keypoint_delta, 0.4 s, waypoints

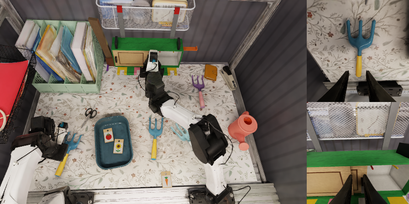R 26 636 560, -2 -6 100, 100 3 2, 23. L -363 816 167, -9 99 7, 98 10 -18, 41. Camera 908, 5 89 46, 100 -5 0

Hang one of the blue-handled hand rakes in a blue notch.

R488520502503511499494508500 L497514490495497463504501465
